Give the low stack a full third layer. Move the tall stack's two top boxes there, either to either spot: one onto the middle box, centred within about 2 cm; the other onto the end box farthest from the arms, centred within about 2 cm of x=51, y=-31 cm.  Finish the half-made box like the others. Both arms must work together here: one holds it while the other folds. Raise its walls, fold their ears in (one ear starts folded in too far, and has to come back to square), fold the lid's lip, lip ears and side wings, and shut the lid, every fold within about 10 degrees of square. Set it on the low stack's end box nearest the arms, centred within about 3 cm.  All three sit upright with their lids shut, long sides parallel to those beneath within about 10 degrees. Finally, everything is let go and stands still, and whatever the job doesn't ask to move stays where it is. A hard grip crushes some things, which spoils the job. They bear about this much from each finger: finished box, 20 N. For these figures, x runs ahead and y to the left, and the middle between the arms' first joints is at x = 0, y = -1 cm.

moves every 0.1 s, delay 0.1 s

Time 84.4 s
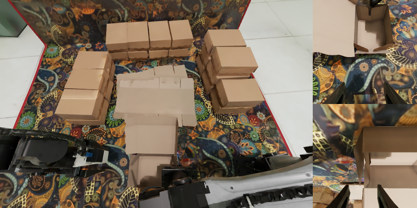C563 R516635254502595532400502501043 L458626259565576497496499400059

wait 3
R499506501
R499512503499499500500
R498515504
R495511503
R493510501499499502500
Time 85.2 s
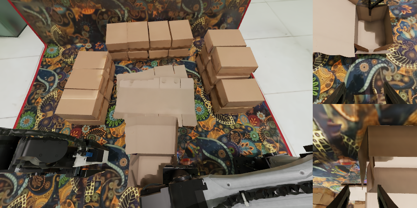C563 R517638256504595532400504501043 L458626259565576497496500400059

R493509500499498502500
R494511501
R495511501
R494511501
R494510501
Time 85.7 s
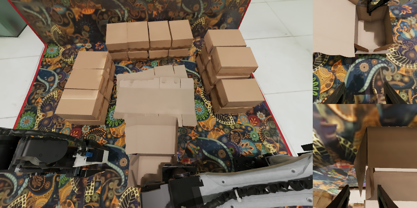C563 R517641257503595532400504500043 L458626259565576497496500400059

R494507500499499502495
R495504500499499502495
R495502499499499502494
R496502499499499502494
R496501499499500502494
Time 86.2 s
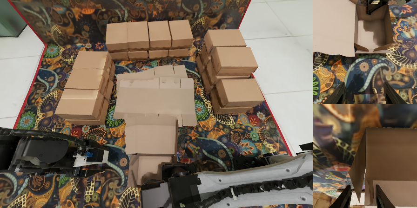C563 R516643257503595532400503499037 L458626259565576497496500400059

R496501499499500502494
R496500499499500502494
R497500499499500501494
R499500499499500500494
R500500499500500500494
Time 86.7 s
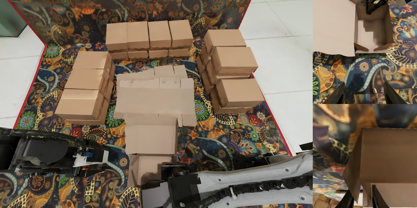C563 R515643257501595532400502499027 L458627259565576497496499400059

R500499499500500500494
R500499499500500500494
R500499499500500500494
R500500499500500500494
R500499499500500500494
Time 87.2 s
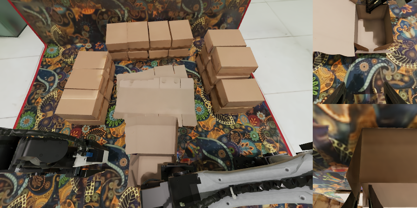C563 R515643257501595532400502499016 L458627259565576497496499400059

R500499500500500500494
R500499500500500500495
R500499500500500500495
R500499500500500500495
R500499500500500500495
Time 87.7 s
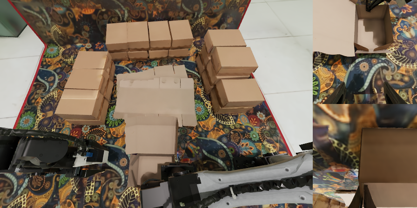C563 R515643257501595532400502499003 L458627259565576497496499400059

hold
hold
hold
R499500500500500500507
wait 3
R499500500500500500520
R500500500500500500520
R500500500500500500512
hold
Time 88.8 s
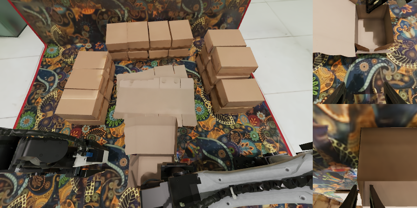C563 R515643257501595532400501499020 L458627259565576497496500400059

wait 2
R501502492493500500500
R500503485487500500500
R500502485488500500500
R499501484486500501500
R499501483485500501500
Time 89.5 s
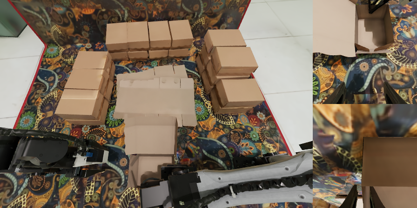C563 R516644255503597524400503500021 L458627259565576497496500400059

R498500483485500502500
R497499486488500503500
R497498487489499503500
R498498487489499503500
R498498487488500503500
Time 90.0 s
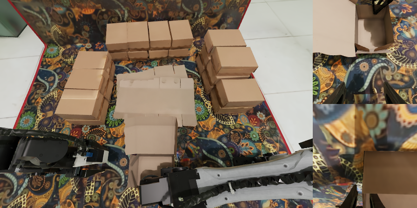C563 R516646250504599511400504500021 L458627259565576497496500400059

R499498487488500503500
R499497487489500503500
R500497490491500503495
R500496493494500503495
R500496496496500503492
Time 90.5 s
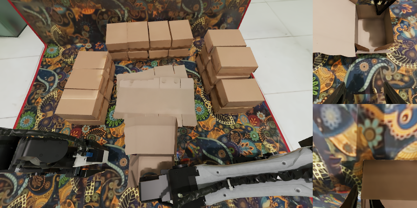C563 R515646247504600500400504500017 L458627259565576497496500400059

R500495497497500503493
R500495497497500503494
R500495497497500503495
R499496498498499502495
R499498499499499501495
